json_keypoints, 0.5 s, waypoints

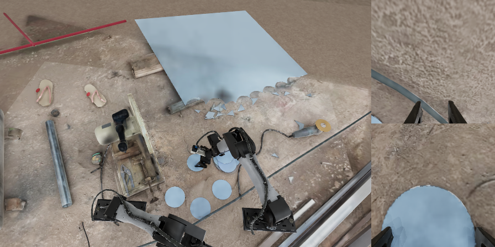R 363 -24 22, -7 66 -74, 98 -7 -16, 93. L -102 15 71, 1 2 -100, -95 32 0, 31. Camera -111 44 1224, 52 1 -85, 5 -100 2
{"right": {"points": [371.7, -103.3, 110.9, 307.1, -19.7, 30.7, 418.6, -27.8, 12.4]}, "left": {"points": [-103.0, 12.9, 191.1, -126.6, 23.1, 71.1, -78.1, 6.7, 71.1]}}

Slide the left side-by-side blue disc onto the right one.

{"right": {"points": [376.8, -101.9, 104.7, 295.2, -34.7, 24.6, 405.3, -24.9, 0.4]}, "left": {"points": [-102.9, 13.0, 191.1, -126.8, 23.3, 71.2, -77.8, 6.7, 71.1]}}
